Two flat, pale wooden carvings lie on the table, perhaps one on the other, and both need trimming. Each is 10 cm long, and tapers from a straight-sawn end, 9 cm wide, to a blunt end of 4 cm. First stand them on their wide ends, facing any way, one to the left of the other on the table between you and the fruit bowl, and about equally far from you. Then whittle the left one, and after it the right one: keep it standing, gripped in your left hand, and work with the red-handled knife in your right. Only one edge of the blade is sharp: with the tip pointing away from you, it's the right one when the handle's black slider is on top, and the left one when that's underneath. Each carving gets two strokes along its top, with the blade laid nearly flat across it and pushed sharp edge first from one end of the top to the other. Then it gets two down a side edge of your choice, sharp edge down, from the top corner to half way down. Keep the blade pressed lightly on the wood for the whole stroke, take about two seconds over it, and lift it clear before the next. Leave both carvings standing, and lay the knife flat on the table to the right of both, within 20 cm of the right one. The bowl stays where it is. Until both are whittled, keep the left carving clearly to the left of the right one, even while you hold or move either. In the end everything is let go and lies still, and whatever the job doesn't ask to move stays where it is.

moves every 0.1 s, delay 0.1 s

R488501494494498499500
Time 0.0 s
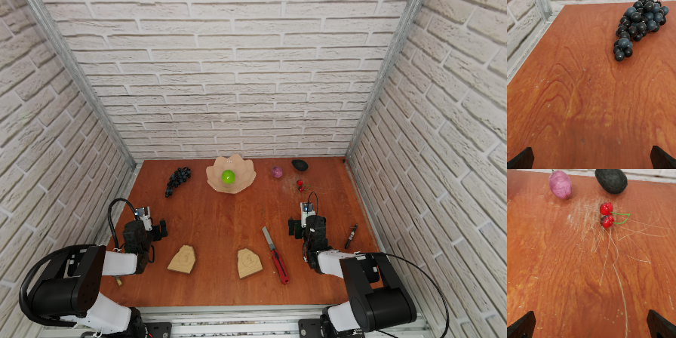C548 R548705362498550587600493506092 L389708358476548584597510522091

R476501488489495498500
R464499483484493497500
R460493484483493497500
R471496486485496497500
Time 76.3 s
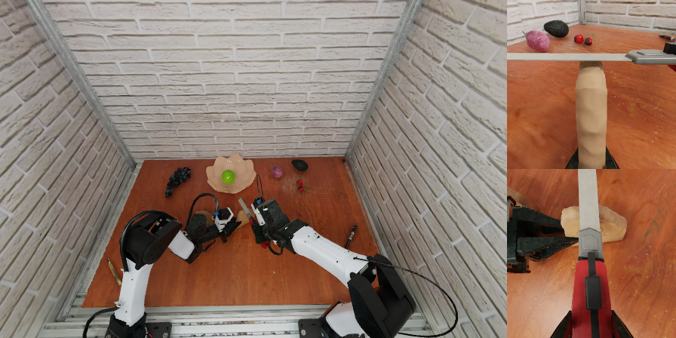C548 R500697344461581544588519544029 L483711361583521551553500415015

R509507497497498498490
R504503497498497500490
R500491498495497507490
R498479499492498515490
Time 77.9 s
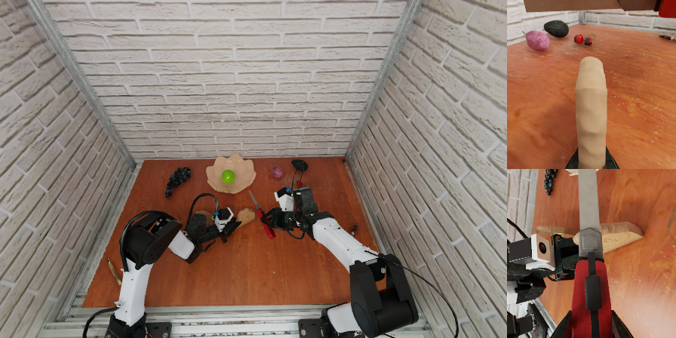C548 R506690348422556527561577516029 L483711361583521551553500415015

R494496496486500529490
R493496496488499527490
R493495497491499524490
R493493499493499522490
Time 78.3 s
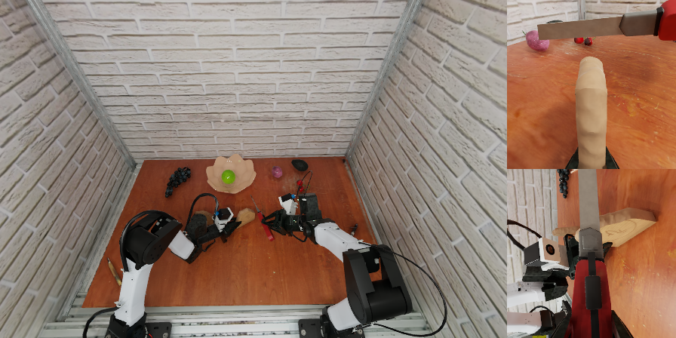C548 R505693347412542523543590500029 L483711361583521551553500415015

R495491499496498517490
R497490500498498512490
R498489500501497508490
R499491499501497506490
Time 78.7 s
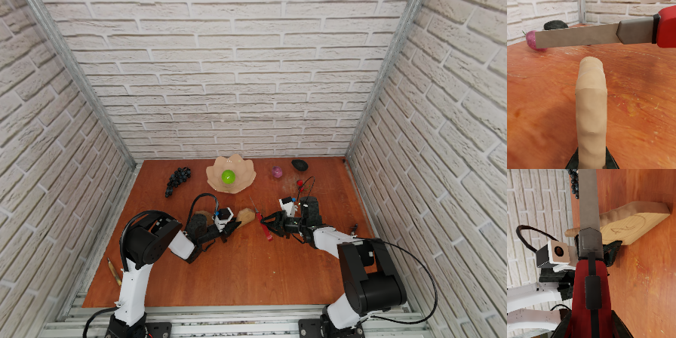C548 R504692347408532523532595496029 L483711361583521551553500415015

R500495497500497504490
R500497496499497503490
R501498496499497503490
R501499497499498502490
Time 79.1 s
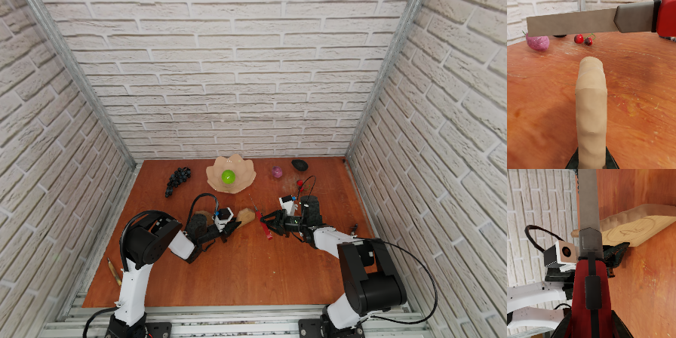C548 R503691347407530522530595497029 L483711361583521551553500415015

R500500498
hold
hold
hold
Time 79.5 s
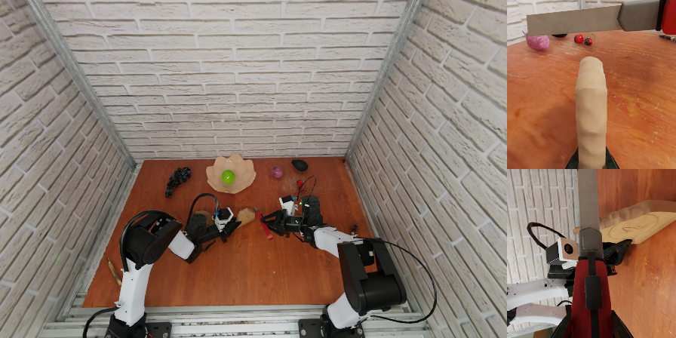C548 R503690347407529521529596497029 L483711361583521551553500415015

hold
R494503498499499500490
R489505496498498500490
R487508495
R487508494
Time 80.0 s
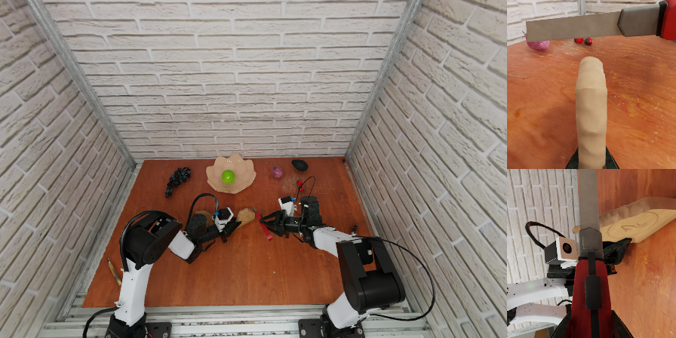C548 R502692346406529519528596496029 L483711361583521551553500415015

R490509494498500499490
R493508496498501499490
R498512499496502499490
R502517499494502499490
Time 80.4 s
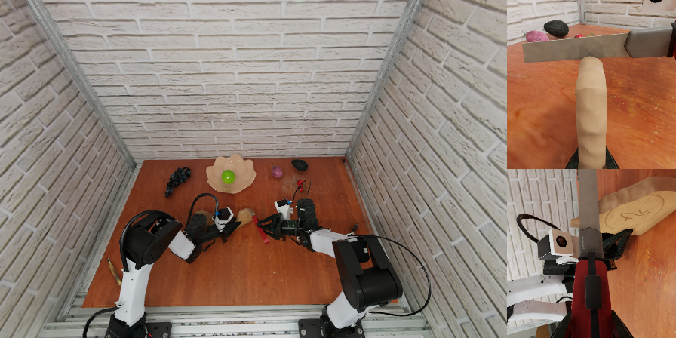C548 R500693344406528518528596495029 L483711361583521551553500415015

R503519499493501500490
R505520498493501500490
R504519497492500501490
R504518496492500501490
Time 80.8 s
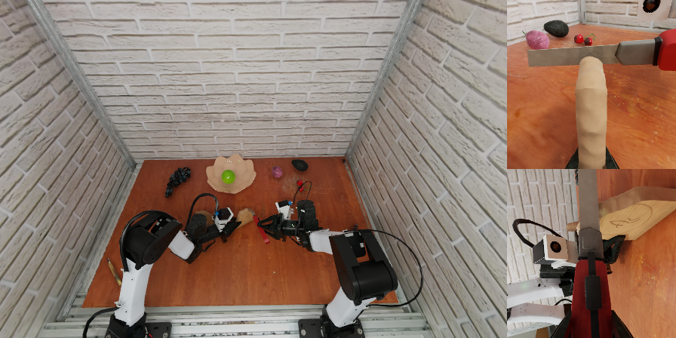C548 R501697346406527519527596494029 L483711361583521551553500415015

R504516496493499502490
R504514496494499502490
R503513496495499503490
R502513496495499503490
